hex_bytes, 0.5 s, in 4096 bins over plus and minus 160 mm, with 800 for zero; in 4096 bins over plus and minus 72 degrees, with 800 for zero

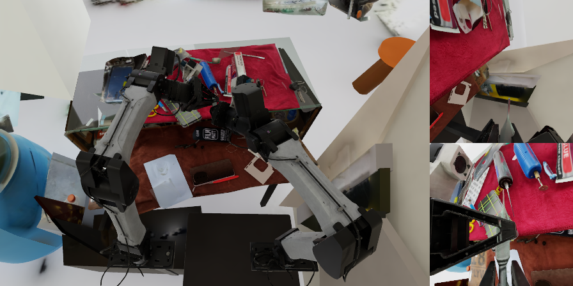R 1 564 457, -51 51 69, 77 62 11, 18. L -3 561 498, 88 46 14, 47 -86 -17, 11. Camera 879, 0 85 52, 100 0 0

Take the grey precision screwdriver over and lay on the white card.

7F48147F57F87F5803B717E281E8197FB7FA803FFF
